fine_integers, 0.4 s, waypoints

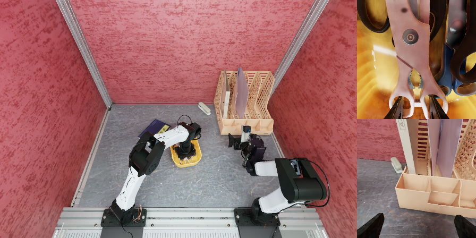R 394 -283 120, 96 9 -28, 11 -99 3, 92. L 291 18 27, -12 -4 -99, 36 -93 -1, 36. Camera -124 65 892, 63 -1 -78, 0 -100 1
39404,-28278,11958,-24799,-1636,-18612,9217,29127,1809,2733,30681,5748,-1883,3606

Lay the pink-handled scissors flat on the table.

39405,-28278,11961,-24798,-1635,-18614,9217,29535,1232,2922,30431,5554,-1401,3162
